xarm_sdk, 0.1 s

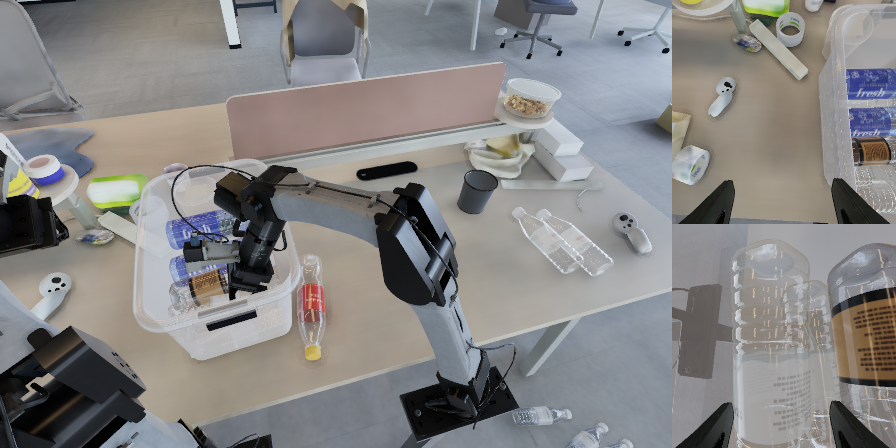R 251 143 156, -29 53 -80, 95 6 -30, 70. L 305 387 339, 54 3 -84, 6 -100 1, 70. Camera -115 45 719, 65 -18 -74, -26 -97 0
right.set_servo_cartesian([251.3, 143.3, 156.5, -159.0, -31.6, 82.2])
right.set_gripper_position(643)
left.set_servo_cartesian([304.9, 387.1, 339.1, 179.6, -32.9, 3.9])
left.set_gripper_position(645)

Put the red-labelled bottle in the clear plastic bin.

right.set_servo_cartesian([251.2, 143.9, 155.3, -158.4, -32.0, 82.1])
right.set_gripper_position(647)
left.set_servo_cartesian([304.9, 387.1, 339.4, 179.6, -32.9, 3.9])
